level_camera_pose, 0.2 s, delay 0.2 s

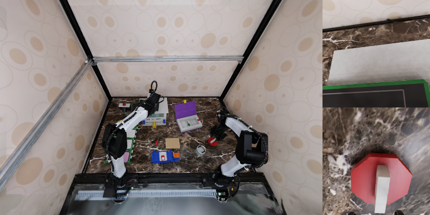R 395 825 397, -4 100 -3, 56 0 -83, 36. L -97 673 601, -21 62 76, 97 25 6, 94. Camera 887, 0 76 64, 100 0 0
R599706349496600497556500417036 L476668400479562576597525506094

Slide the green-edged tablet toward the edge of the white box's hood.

R593702357499600506575505433036 L479659397487558580599510510095
